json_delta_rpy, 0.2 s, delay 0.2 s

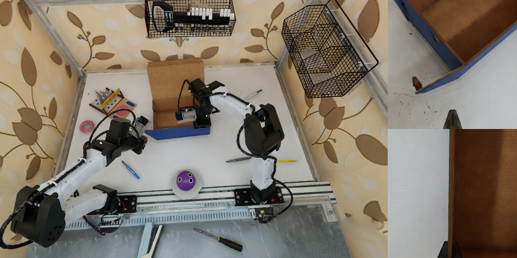R 304 -64 89, -7 27 -96, 100 7 -5, 3. L 256 167 89, 51 -39 -77, -60 -80 1, 0. Camera -141 -33 889, 48 -2 -88, -6 -100 -1

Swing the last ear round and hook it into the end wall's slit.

{"right": {"grip": 0.00}, "left": {"position": {"x": 0.4, "y": 0.1, "z": -0.2}}}
